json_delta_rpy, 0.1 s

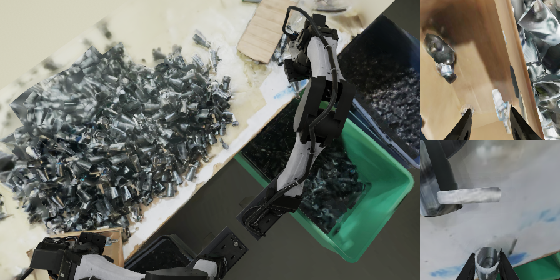R 240 -469 17, -1 1 -100, -54 -84 -1, 24. L 276 340 66, 17 13 -98, 58 -82 -1, 42. Camera 135 20 993, 15 -14 -98, -69 -72 0

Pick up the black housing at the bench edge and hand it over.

{"right": {"position": {"x": -1.8, "y": 3.2, "z": 8.7}, "rotation": {"roll": 0.9, "pitch": 0.3, "yaw": -0.6}, "grip": 0.21}, "left": {"position": {"x": -0.5, "y": -0.6, "z": 6.9}, "rotation": {"roll": -0.4, "pitch": 0.0, "yaw": -0.1}}}
